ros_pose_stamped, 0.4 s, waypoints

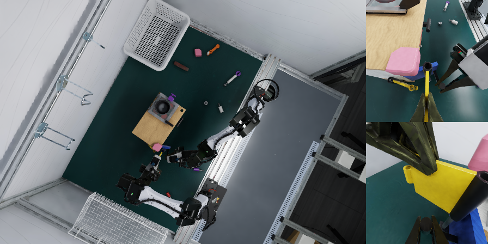R 297 199 119, 79 52 -34, 55 -84 0, 15. L 333 224 187, -1 -76 -65, -100 4 -3, 5. Camera 286 43 1378, 2 -4 -100, -89 -46 0
right_pose: {position: {x: 0.2972, y: 0.1986, z: 0.1185}, orientation: {x: -0.786, y: -0.234, z: -0.549, w: 0.164}}
right_gripper: {position: 0.0152}
left_pose: {position: {x: 0.3335, y: 0.2237, z: 0.1875}, orientation: {x: 0.624, y: -0.660, z: 0.300, w: 0.291}}
left_gripper: {position: 0.0053}

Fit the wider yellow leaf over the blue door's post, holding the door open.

right_pose: {position: {x: 0.2975, y: 0.1995, z: 0.1185}, orientation: {x: -0.787, y: -0.232, z: -0.549, w: 0.161}}
right_gripper: {position: 0.0000}
left_pose: {position: {x: 0.3353, y: 0.2246, z: 0.1775}, orientation: {x: 0.623, y: -0.663, z: 0.302, w: 0.287}}
left_gripper: {position: 0.0000}
